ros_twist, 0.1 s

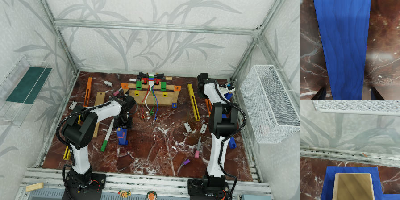R 460 -430 128, 10 -86 -50, -99 -12 0, 26. L 290 149 15, -2 -1 -100, 2 -100 1, 55. Camera -155 -23 967, 57 3 -82, 6 -100 0

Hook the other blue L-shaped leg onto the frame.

right_twist: {linear: {x: -0.125, y: 0.124, z: 0.149}, angular: {x: -0.01, y: 0.00, z: 0.32}}
right_gripper: {position: 0.000}
left_twist: {linear: {x: 0.035, y: 0.068, z: 0.159}, angular: {x: 0.06, y: -0.02, z: 0.04}}
left_gripper: {position: 0.078}
